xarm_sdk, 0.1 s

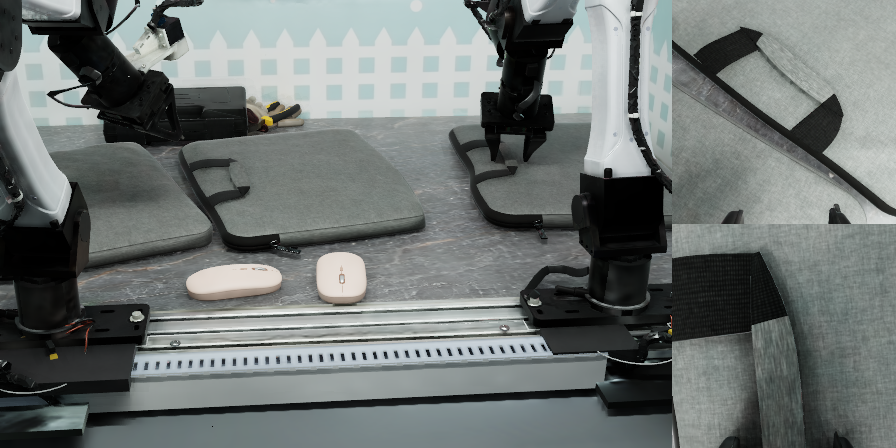R 413 -291 45, 41 -5 -91, -17 -99 -2, 39. L 267 207 142, 50 -42 -75, -64 -77 0, 39. Camera -865 74 502, 91 -7 -40, -8 -100 0
right.set_servo_cartesian([413.4, -291.0, 45.0, -178.7, -24.5, -10.1])
right.set_gripper_position(362)
left.set_servo_cartesian([267.4, 207.1, 141.6, 179.7, -41.0, -39.3])
left.set_gripper_position(363)

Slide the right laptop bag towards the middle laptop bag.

right.set_servo_cartesian([414.3, -290.6, 45.8, -180.4, -23.7, -6.6])
right.set_gripper_position(366)
left.set_servo_cartesian([266.9, 204.8, 142.1, 179.6, -41.0, -39.4])
left.set_gripper_position(371)
